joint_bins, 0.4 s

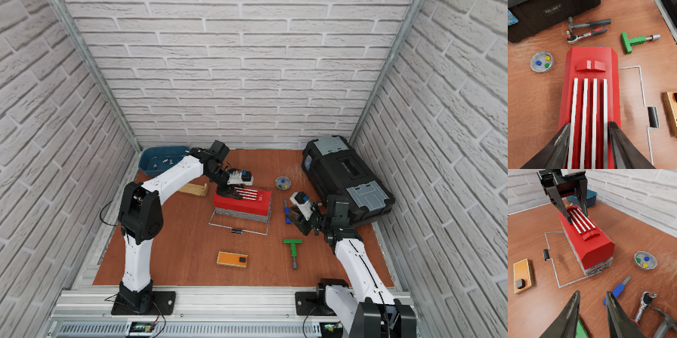R joints -3 56 29 -14 -45 -33, 268 -198 160, 56 68 -47, 77 -63 0, 33. L joints -29 121 105 -57 35 66, 366 -9 145, -6 -62 -78, -98 19 -7, 42. Camera -123 -59 886, 64 0 -77, 0 -100 1

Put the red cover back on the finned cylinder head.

128 128 128 128 128 128 93 126 131 133 125 124 128 0
